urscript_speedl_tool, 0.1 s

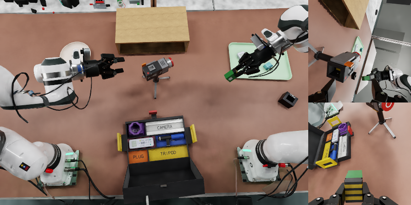R 400 806 435, -66 68 -32, -6 38 92, 31. L -154 767 455, 91 29 30, 21 -93 29, 65. Camera 1048, 0 94 33, 100 0 0

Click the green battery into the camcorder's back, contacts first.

speedl(in_tool([0.117, 0.023, 0.054, 0.15, 0.26, -0.19]), a=5) # right
rq_move(254) # right
speedl(in_tool([-0.043, 0.072, 0.103, -0.34, -0.04, 0.25]), a=5) # left
rq_move(72) # left
